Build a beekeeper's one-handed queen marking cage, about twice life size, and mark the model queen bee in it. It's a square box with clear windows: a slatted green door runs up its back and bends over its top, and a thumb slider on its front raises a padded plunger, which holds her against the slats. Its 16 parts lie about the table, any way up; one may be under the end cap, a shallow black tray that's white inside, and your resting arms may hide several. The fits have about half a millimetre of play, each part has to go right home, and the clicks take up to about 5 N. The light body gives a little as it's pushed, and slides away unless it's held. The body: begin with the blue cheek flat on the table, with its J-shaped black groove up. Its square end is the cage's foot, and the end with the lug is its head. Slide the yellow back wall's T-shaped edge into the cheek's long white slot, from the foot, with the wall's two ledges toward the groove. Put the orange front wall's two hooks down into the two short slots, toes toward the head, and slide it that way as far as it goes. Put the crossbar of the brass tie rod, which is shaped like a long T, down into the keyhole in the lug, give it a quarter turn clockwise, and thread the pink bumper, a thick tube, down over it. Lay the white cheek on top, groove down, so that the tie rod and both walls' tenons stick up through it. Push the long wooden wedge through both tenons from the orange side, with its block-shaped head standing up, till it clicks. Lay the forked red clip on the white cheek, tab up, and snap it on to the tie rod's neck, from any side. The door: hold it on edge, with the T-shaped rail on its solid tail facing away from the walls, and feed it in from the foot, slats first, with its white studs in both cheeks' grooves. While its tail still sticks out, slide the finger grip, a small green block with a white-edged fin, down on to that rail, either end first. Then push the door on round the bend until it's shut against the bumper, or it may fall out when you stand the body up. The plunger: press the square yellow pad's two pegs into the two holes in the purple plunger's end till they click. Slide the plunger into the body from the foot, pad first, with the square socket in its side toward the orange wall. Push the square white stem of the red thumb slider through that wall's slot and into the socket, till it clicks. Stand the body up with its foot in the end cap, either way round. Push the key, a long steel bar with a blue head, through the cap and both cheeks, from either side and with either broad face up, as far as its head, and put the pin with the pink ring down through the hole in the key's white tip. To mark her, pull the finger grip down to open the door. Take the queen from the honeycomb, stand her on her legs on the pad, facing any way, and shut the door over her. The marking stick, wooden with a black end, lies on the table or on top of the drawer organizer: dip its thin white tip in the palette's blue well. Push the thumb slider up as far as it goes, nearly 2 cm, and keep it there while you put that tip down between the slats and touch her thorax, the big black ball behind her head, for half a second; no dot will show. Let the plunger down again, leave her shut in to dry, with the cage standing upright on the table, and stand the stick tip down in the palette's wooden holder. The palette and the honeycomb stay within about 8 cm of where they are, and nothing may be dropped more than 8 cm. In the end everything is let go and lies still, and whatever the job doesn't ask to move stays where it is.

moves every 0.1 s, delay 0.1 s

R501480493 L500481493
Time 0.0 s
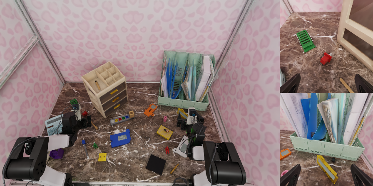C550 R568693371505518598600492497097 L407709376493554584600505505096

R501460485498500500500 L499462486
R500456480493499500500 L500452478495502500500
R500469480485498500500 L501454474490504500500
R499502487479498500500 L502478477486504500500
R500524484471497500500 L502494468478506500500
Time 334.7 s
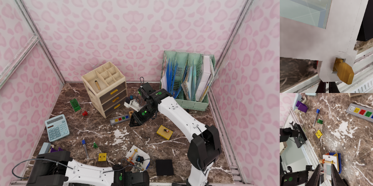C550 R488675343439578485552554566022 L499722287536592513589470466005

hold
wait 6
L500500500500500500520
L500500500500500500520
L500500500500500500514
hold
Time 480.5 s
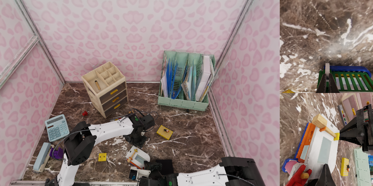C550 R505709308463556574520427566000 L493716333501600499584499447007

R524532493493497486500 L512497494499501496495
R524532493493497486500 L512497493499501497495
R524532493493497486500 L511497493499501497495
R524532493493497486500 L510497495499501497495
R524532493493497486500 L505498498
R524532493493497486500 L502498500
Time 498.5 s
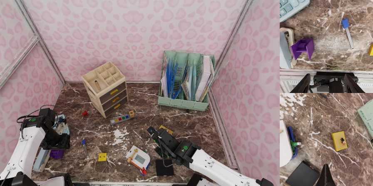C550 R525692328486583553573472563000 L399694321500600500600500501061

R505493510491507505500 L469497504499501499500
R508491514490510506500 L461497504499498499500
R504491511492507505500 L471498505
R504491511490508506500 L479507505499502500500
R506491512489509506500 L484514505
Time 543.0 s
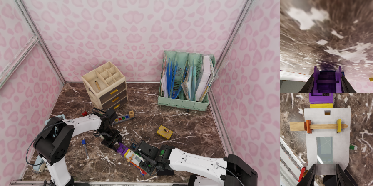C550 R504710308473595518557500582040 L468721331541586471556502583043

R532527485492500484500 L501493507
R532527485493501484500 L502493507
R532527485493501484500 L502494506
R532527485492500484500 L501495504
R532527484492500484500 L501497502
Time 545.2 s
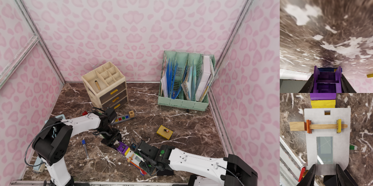C550 R504710308473595518557500582040 L468719332543586471556500583043

R532527485493501484500
R532527485492500484500
R532527484492500484500 L501502501
R532527484492500484500 L501502501
R532527484492500484500 L503502499500501500490
R532527485492500484500 L505502497
R532527485492500484500 L505502497
R532527485492500484500 L505503497
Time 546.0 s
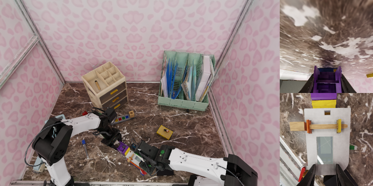C550 R504710308473595518557500582040 L468719332544586472556499583043

R532527485493501484500 L505503496
R532527485493501484500 L506503495
R532527485492500484500 L507503494
R532527484492500484500 L509503493
R532527484492500484500 L509502493
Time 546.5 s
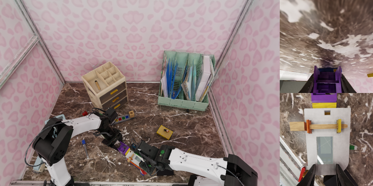C550 R504710308473595518557500582040 L469719332544586472556498583043

R532527484492500484500 L509502493
R532527484492500484500 L509501494
R532527484492500484500 L509501494
R532527485492500484500 L507500496
R532527485492500484500 L505500497
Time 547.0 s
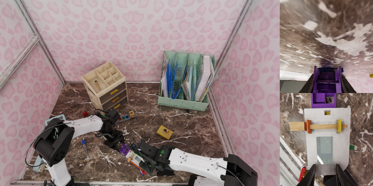C550 R504710308473595518557500582040 L472719330543586471557499582043

R532527485493500484500 L503500498
R532527485493501484500 L503500498
R532527485492501484500 L503500498
R532527484492500484500 L503500498
R532527484492500484500 L503500498
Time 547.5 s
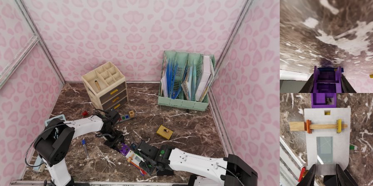C550 R504710308473595518557500582040 L472719329543586471556499583043

R532527484492500484500 L502500499
R532527484492500484500
R532527484492500484500
R532527485492500484500
R532527485492500484500 L503499498
R532527485493500484500 L506497496499501499490
R532527485493501484500 L511497492
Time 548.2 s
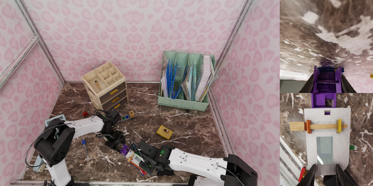C550 R504710308473595518557500582040 L473720329543586471556500583043

R532527485492501484500 L514498491
R532527484492500484500 L513498492
R532527484492500484500 L511498493
R532527484492500484500 L510498494
R532527484492500484500 L510498494
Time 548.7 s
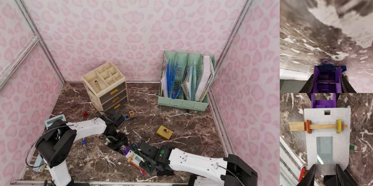C550 R504710308473595518557500582040 L477720326543586471557500582043

R532527484492500484500 L510498494
R532527485492500484500 L507498496
R532527485492500484500 L507499496500499500490
R532527485493500484500 L507499496
R532527485493500484500 L507500496
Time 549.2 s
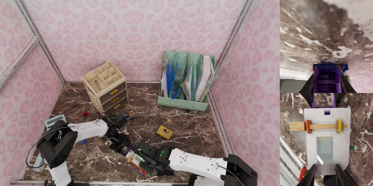C550 R504710308473595518557500582040 L480720324543586470557500582043

R532527485492501484500 L504500498
R532527484492500484500
R532527484492500484500
R532527484492500484500
R532527484492500484500
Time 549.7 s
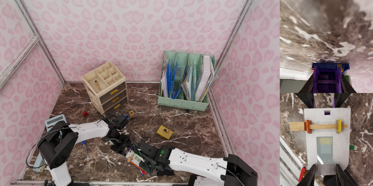C550 R504710308473595518557500582040 L482720323543586470556500583043

R532527485492500484500
R532527485492500484500
R532527485493500484500
R532527485493500484500
R532527485492500484500 L499500501
R532527484492500484500 L499500501500500500514
R532527484492500484500 L499500501500500500510
R532527484492500484500 L500500501500500500507
R532527484492500484500
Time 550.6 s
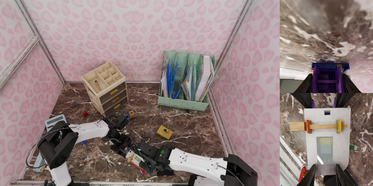C550 R504710308473595518557500582040 L482720323543585470556500583053

R532527484492500484500
R532527485492500484500
R532527485493500484500
R532527485493500484500
R532527485492500484500
R532527484492500484500
R532527484492500484500
R532527485492500484500
R532527485492500484500
R532527485492500484500
R532527485492501484500 L489500507
R532527485493501484500 L478500514
R532527485493500484500 L479500513503505496500
R532527485492500484500 L487499507507511492500
R532527484492500484500 L497499498509518489500
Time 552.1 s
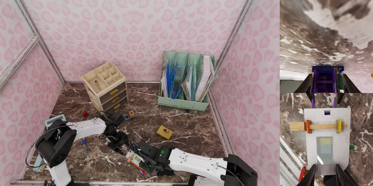C550 R504710308473595518557500582040 L477720328544585472556498583053

R532527484492500484500 L500500495511520487500
R532527484492500484500 L501498497512520485500
R532527484492500484500 L501497499513520483500
R532527485492500484500 L502496501514520483500
R532527485492500484500 L503495501515520482500
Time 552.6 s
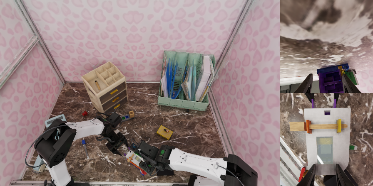C550 R504710308473595518557500582040 L476721326549582470572481567053

R532527485493500484500 L503495501515520482500
R532527485493501484500 L503495501515520482500
R532527485492500484500 L503495501515521482500
R532527484492500484500 L503495500514521482500
R532527484492500484500 L502496499514521482500
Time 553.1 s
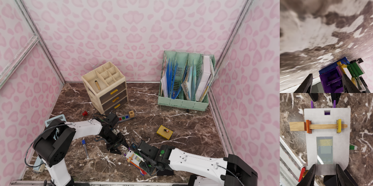C550 R504710308473595518557500582040 L476720327557576470579458544053

R532527484492500484500 L502499497513521483500
R532527484492500484500 L501501496513521483500
R532527485492500484500 L501502495512521483500
R532527485492500484500 L501503495511520484500
R532527485493500484500 L501502495511520484500
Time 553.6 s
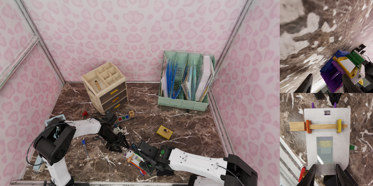C550 R504710308473595518557500582040 L477719327563570467577438516053

R532527485493500484500 L500501496511520484500
R532527485492500484500 L500500497512521483500
R532527484492500484500 L501498498512521483500
R532527484492500484500 L502498498512521482500
R532527484492500484500 L501497497512520482500
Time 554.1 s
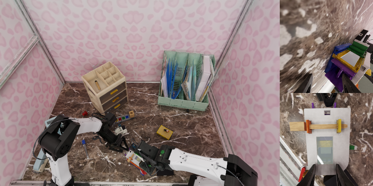C550 R504710308473595518557500582040 L477720327566564461566426489053

R532527485492500484500 L500498497511520482500
R532527485492500484500 L500497497508514487500
R532527485493500484500 L501497497504509491500
R532527485493501484500 L500497497501504494460
R532527485492500484500 L501498498500502496460
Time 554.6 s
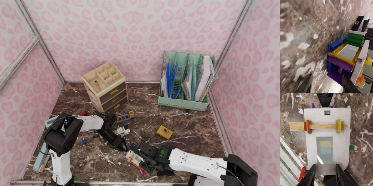C550 R504710308473595518557500582040 L477720326567560455551420469043

R532527484492500484500 L501498499499501497467
R532527484492500484500 L501499499498500497487
R532527484492500484500 L501499499498500498500
R532527484492500484500
R532527484492500484500
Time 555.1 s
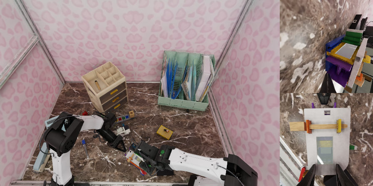C550 R504710308473595518557500582040 L477720326567558454548418468000

R532527485492500484500
R532527485493500484500 L508500495
R532527485493500484500 L514501491
R532527485492500484500 L517501489
R532527484492500484500 L517501488
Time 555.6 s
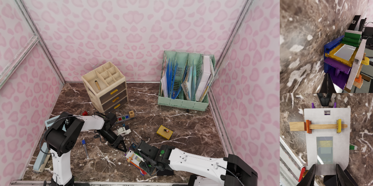C550 R504710308473595518557500582040 L479720325568557454548418469000

R532527484492500484500 L515499491
R532527484492500484500 L513497494
R532527485492500484500 L513496495503499498500
R532527485492500484500 L511494496503499498500
R532527485492500484500 L511494496503499498500
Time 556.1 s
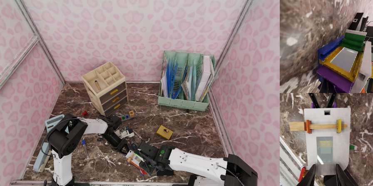C550 R504710308473595518557500582040 L483722321567557452549418471000

R532527485493500484500 L511493496503499498500
R532527485493501484500 L512494495503500498500
R532527485493501484500 L509494496503500498500
R532527484492500484500 L506494498503500499500
R532527484492500484500 L504494499503499499500
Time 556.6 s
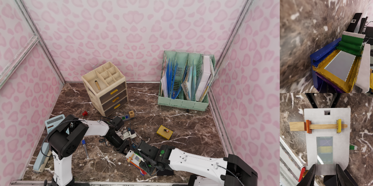C550 R504710308473595518557500582040 L486722320567557452548418471000

R532527484492500484500 L504494499503500499500
R532527484492500484500 L504494499503500498500
R532527484492500484500 L503494499503500498500
R532527484492500484500 L503495499503500499500
R532527484492500484500 L502496500
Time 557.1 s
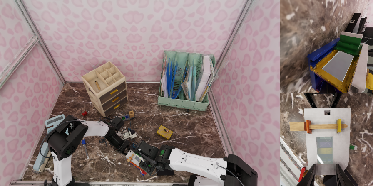C550 R504710308473595518557500582040 L486721319568557453548418470000

R532527485492500484500 L501498501
R532527485492500484500
R532527485493500484500
R532527485493500484500
R532527485492500484500
R532527484492500484500
R532527484492500484500
R532527484492500484500 L497499502
R532527484492500484500 L495497504
R526522487494500487500 L496497503
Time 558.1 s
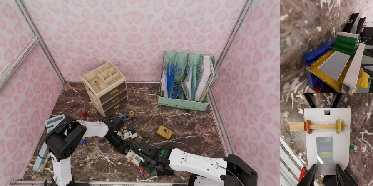C550 R504710308473595518557500582040 L487720319568557453548418469000

R520517490495500490500 L497497503
R515512493497500493500 L498497503
R511509495497500495500 L499497503
R510509495497500495500 L499497503
R507507497498500496500 L499498504
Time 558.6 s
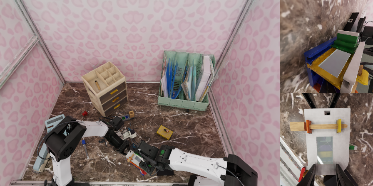C550 R504710308473595518557500582040 L486719319568557453548418470000

R505505499499500497500 L499498504
R504503500499501498500 L500499503
R501501501500501499500
R500500502
R500497502
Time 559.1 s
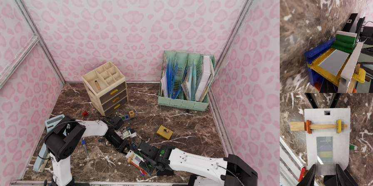C550 R504710308473595518557500582040 L486719320568557453547418469000

R500494502
R500494502
R500494502
R499494502
R498494503
R498495503
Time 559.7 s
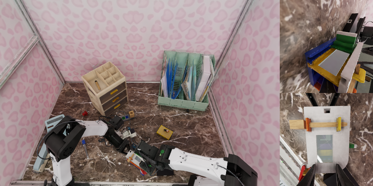C550 R505709307474595518557500582040 L486719320568557454548418469000

R498497502
hold
hold
hold
R501485499 L486489508
R502471498 L473478517
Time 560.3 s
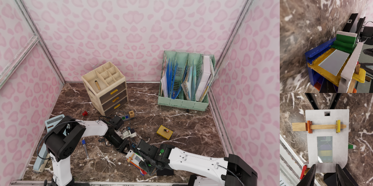C550 R504708308474595518557500582040 L486719320568557454548418469000

R510465499 L462473520504498502500
R521467499 L457475514508498504500
R525480497 L466484500506501506500
R534488496 L466490497509500508500
R539490496498499498500 L462495498511499510500
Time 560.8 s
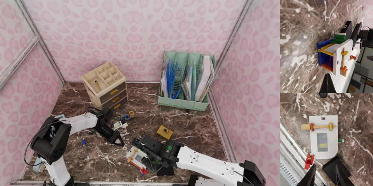C550 R508696308473594520559500581040 L474709330569562463550422462000

R534492496 L466497499510498509500
R523498494499497498500 L464496502512497510534
R512506492498496497500 L461497503513497511534
R506509493497497497500 L467500500510498510521
R505508494498498498500 L465499504512497510500
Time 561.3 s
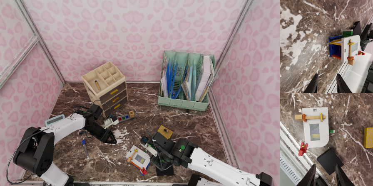C550 R516692309473594521559499581040 L462703333565574480559435451033

R504507495498498498500 L463501506513497511500
R504507496498498499500 L467504504510497509500
R503506496 L465503509511497510500
R502504498 L464505512513498510500
L467506511511498509500
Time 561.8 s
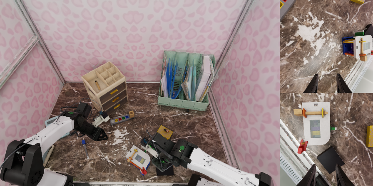C550 R517694307474595518558500582040 L450700338558582499567451444033

L466506514513498509500
L466505518514498509500
L468506518514498509500
L467505521515498509500
L466505524517498510500
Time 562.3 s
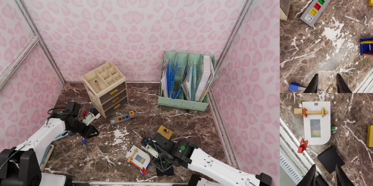C550 R518694307474595518558500582040 L437700345549586516574468441033

L468505523515498509500
L467504525516497509500
L465503527517497509500
L468503525516498508500
L468505528515499507500
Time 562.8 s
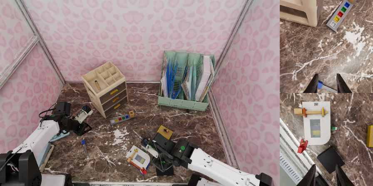C550 R517694307473595518558500582040 L424700353540585534580486441033

L468507531513499506500
L469511531510499505500
L470515533507500504500
L471514537506501503500
L470511542506502502500
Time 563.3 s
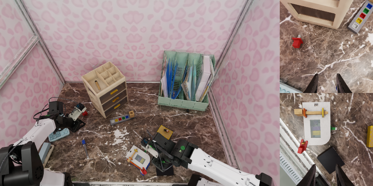C550 R517694307473595518558500582040 L412704362533584543582497443033

L479507532506502501500
L481508529505503500500
L483509527504503499500
L481511530503502499500
L483512526503502499500
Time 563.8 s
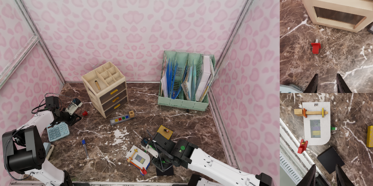C550 R517694307473595518558500582040 L403707374531583546582501443033

L489510519503502498500
L496510516503502498500
L501512514502502498500
L504513513502501498500
L505513513
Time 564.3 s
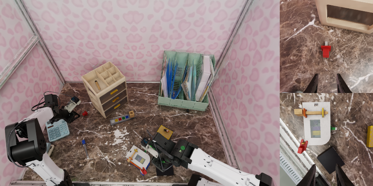C550 R517694307473595518558500582040 L399710379531583546582501442033

L504512512
L505512512
L505512512
L505512511
L505509510
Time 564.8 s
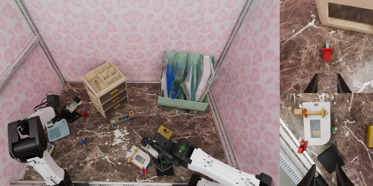C550 R517694307473595518558500582040 L399713381532583546581502442033

L503507509
L503505507
L502506506
L502506506
L503506506
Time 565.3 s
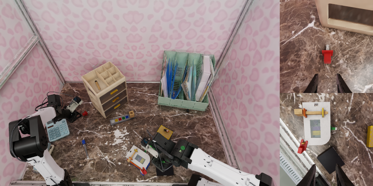C550 R517694307473595518558500582040 L400714382532582547581502442033

L503505505
L502502504
L501499502
L501499501
hold
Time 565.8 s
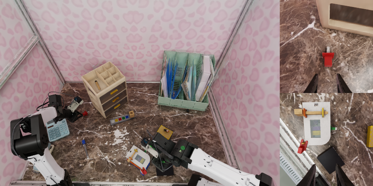C550 R517694307473595518558500582040 L400715384532582547581501442033

hold
hold
L503507503
L505513506
L506516508
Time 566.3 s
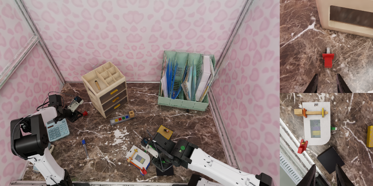C550 R517694307473595518558500582040 L401716384533582548581501442033

L505515507
L503510507
L501507507
L501507506
L501508506
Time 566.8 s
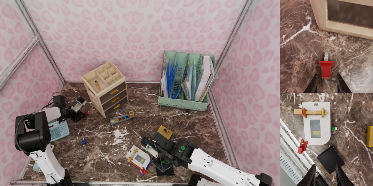C550 R517694307473595518558500582040 L403721387534581547581500441033

L501508506
L500508505
L498505504
L497503503
L497501502
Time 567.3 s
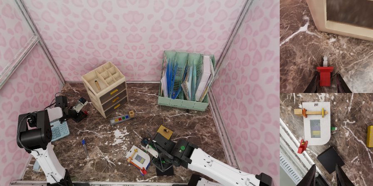C550 R517694307473595518558500582040 L405723388535581547581499441033

L497501501
L497502501
L497502501
L497502501
L498501500
hold
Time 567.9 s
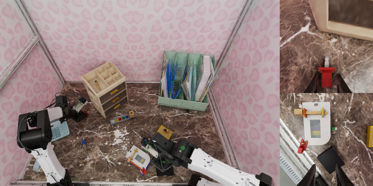C550 R517694307473595518558500582040 L404723388534581547581500442033

hold
hold
L500500500500500500473
L500500500500500500473
L500500500500500500487
